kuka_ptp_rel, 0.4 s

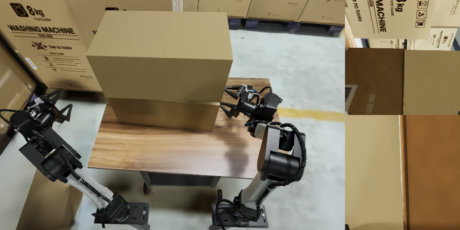R joints -15 102 49 52 -72 92, 422 -177 222, 54 84 0, -4 2 -100, 94. L joints 53 114 66 46 74 -89, 405 496 220, 93 -36 -1, 2 1 100, 94. Camera -117 5 891, 55 3 -83, 3 -100 -2

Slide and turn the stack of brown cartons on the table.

R: PTP_REL {A1 1.75, A2 -2.44, A3 -2.82, A4 0.04, A5 0.66, A6 -0.35}
